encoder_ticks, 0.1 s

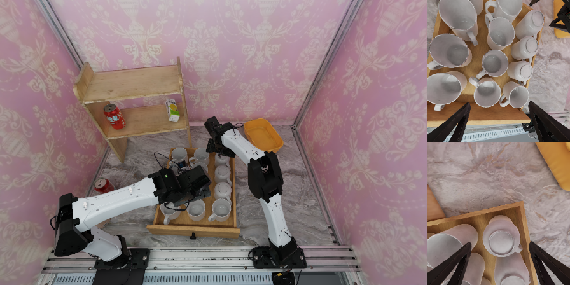R joints 30 127 114 -62 13 43, 447 -95 114, 33 -7 -94, -26 -97 -2, 94. L joints -62 88 78 -60 -15 -74, 196 21 189, 39 -17 -90, 19 -95 26, 94. Camera -125 -55 890, 63 0 -77, 0 -100 -1
2390,3496,3345,1344,2194,2537,94,1337,3053,2934,1367,1873,1202,94

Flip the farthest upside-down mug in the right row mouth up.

2391,3498,3351,1335,2201,2537,95,1340,3047,2931,1371,1878,1209,94
